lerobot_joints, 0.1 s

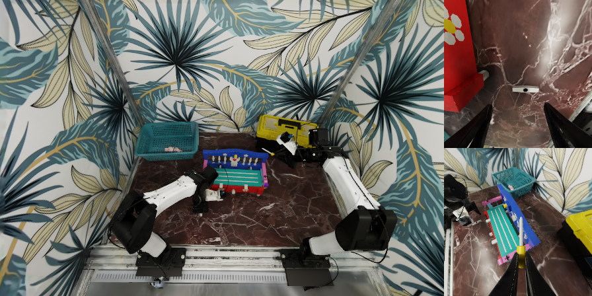R joints -1 85 79 -48 -45 -45, 361 -187 262, 41 70 -58, 86 -51 -1, 12. L joints -37 87 56 -54 -2 46, 217 148 71, 7 -2 -100, -99 -11 -7, 82. Camera -114 68 893, 63 -1 -78, 0 -100 2
{"right_j1.pos": -0.6, "right_j2.pos": 84.9, "right_j3.pos": 78.5, "right_j4.pos": -48.2, "right_j5.pos": -44.9, "right_j6.pos": -45.2, "right_grip.pos": 13, "left_j1.pos": -36.9, "left_j2.pos": 87.1, "left_j3.pos": 55.7, "left_j4.pos": -54.0, "left_j5.pos": -2.3, "left_j6.pos": 46.3, "left_grip.pos": 88}

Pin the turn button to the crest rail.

{"right_j1.pos": -0.6, "right_j2.pos": 84.9, "right_j3.pos": 78.5, "right_j4.pos": -48.2, "right_j5.pos": -44.9, "right_j6.pos": -45.2, "right_grip.pos": 0, "left_j1.pos": -36.2, "left_j2.pos": 88.7, "left_j3.pos": 54.8, "left_j4.pos": -55.6, "left_j5.pos": -0.5, "left_j6.pos": 46.4, "left_grip.pos": 88}
